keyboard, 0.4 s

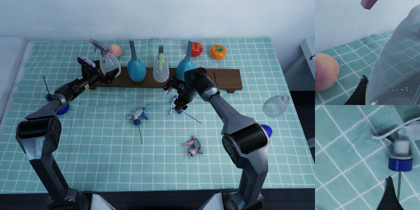R 97 763 368, -7 100 4, 57 0 82, 46. L -228 717 533, 63 21 74, 77 -10 -63, 85. Camera 857, -2 90 43, 100 2 0

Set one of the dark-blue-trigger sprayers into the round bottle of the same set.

R> x1 L> x40
